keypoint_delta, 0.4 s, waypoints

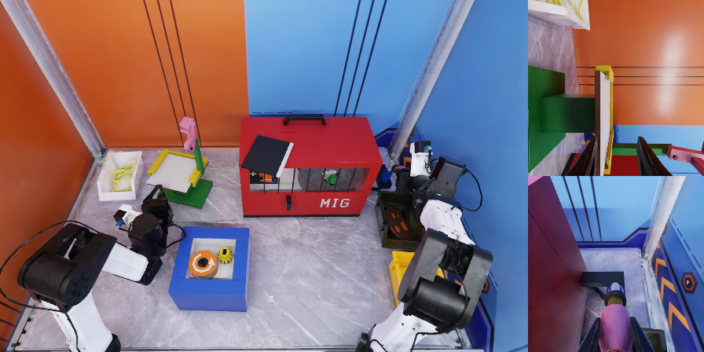R 408 672 591, -2 46 89, 100 1 2, 27. L -300 719 551, -14 2 99, 0 -100 2, 37. Camera 873, 0 76 65, 100 0 0

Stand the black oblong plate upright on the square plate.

R499501501510501501490501500 L508457477501512503498520494
